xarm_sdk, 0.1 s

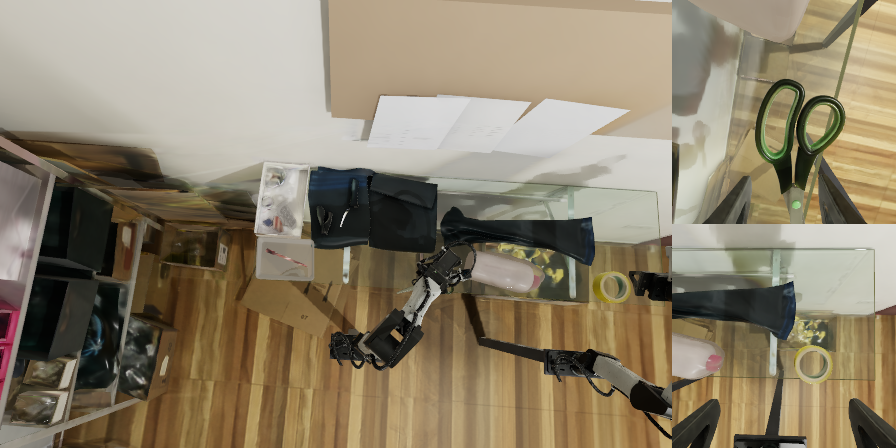R 268 -392 317, 47 2 -88, 2 -100 -1, 94. L 237 122 41, 4 -30 -95, -98 -21 3, 48. Camera 124 442 1499, 19 2 -98, 7 -100 0
right.set_servo_cartesian([268.3, -392.4, 316.7, -179.2, -27.9, 0.7])
right.set_gripper_position(850)
left.set_servo_cartesian([237.4, 122.4, 41.1, 178.3, -17.5, -77.4])
left.set_gripper_position(435)

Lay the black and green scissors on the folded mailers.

right.set_servo_cartesian([268.2, -392.2, 316.8, -179.2, -28.0, 0.7])
left.set_servo_cartesian([230.4, 127.8, 23.8, 177.2, -16.8, -76.1])
left.set_gripper_position(443)
